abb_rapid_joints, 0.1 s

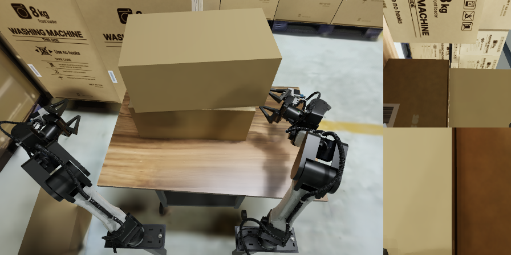R joints -22 108 58 50 -72 90, 458 -247 225, 64 77 0, 0 1 -100, 94. L joints 53 114 66 46 74 -89, 405 496 220, 93 -36 -1, 2 1 100, 94. Camera -117 5 891, 55 3 -83, 3 -100 -2
T_ROB_R: MoveAbsJ [-22.4,108.2,57.9,50.3,-72.5,90.3], vmax, fine, tool0;
T_ROB_R: g_MoveTo 94.0;
T_ROB_L: MoveAbsJ [52.9,113.9,66.2,45.6,74.2,-89.0], vmax, fine, tool0;
T_ROB_L: g_MoveTo 94.0;

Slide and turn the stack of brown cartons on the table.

T_ROB_R: MoveAbsJ [-21.4,107.2,56.3,49.9,-72.9,90.1], vmax, fine, tool0;
